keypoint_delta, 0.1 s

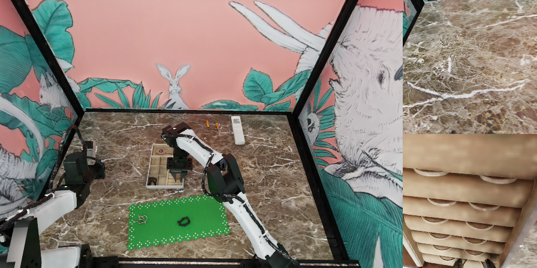R -83 850 444, -11 95 -29, 99 12 4, 18. L -407 766 473, -16 55 82, 99 12 12, 24. Camera 884, 1 78 63, 100 -2 0

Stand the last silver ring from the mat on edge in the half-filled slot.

R500497499487499501512502502 L500500500496500500504501501
